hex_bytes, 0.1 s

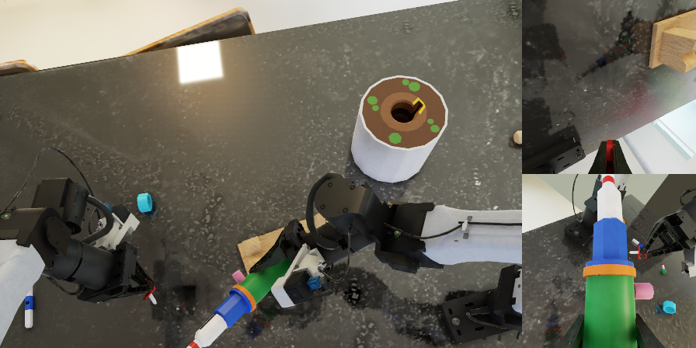R -53 688 113, -86 36 -37, -50 -47 72, 40. L -248 720 111, 50 86 -12, 86 -47 17, 7. Camera 844, -8 92 38, 100 8 0

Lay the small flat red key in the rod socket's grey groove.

800800800800800800FFF7BB9237F47077E1890FFF
